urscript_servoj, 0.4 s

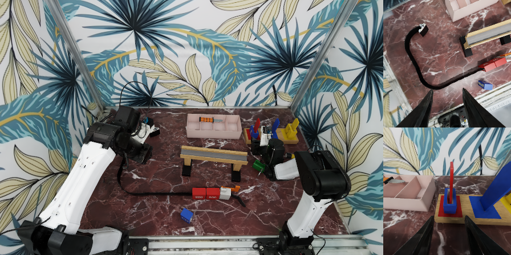R joints 1 106 35 53 1 0, 456 -286 77, 94 4 -34, 4 -100 0, 52. L joints -16 74 83 -75 3 9, 268 221 246, 36 -16 -92, -43 -90 -1, 52. Camera -116 55 865, 63 -1 -77, -1 -100 1
servoj([0.0260, 1.8426, 0.6022, 0.9196, 0.0117, -0.0040]) # right
rq_move(111) # right
servoj([-0.2720, 1.2956, 1.4460, -1.3036, 0.0588, 0.1513]) # left
rq_move(112) # left

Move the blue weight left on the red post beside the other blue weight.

servoj([0.0272, 1.9206, 0.5937, 1.0714, 0.0406, 0.0073]) # right
rq_move(113) # left
